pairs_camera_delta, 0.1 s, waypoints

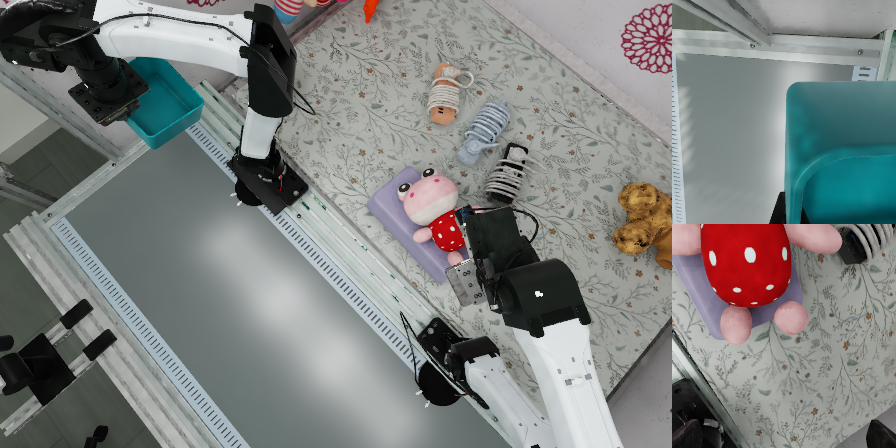R 269 76 665, 27 -2 96, 86 -44 -25, 91. L -388 -199 690, -27 21 94, 66 -66 34, 3. Camera 863, 0 -25 -97

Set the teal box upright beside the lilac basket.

R: position x=+5 y=+14 z=+5 rotation rx=-2.8 ry=+0.6 rz=-0.6 grip=+1 | L: position x=+19 y=-39 z=+8 rotation rx=+1.8 ry=+1.8 rz=+12.7 grip=-3
